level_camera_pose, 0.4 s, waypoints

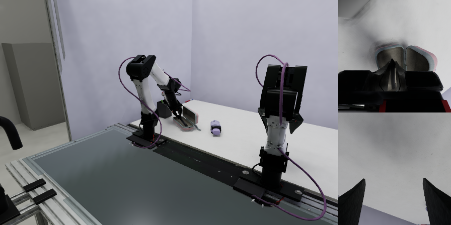R 464 377 816, 10 89 44, -99 13 -2, 93. L 60 470 1241, 24 86 44, 88 -39 27, 12. Camera 511, 0 34 94, 100 0 0
R616594454510589544401513498093 L515618560524586544588461527012

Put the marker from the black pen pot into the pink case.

L516618561524586544588461528000
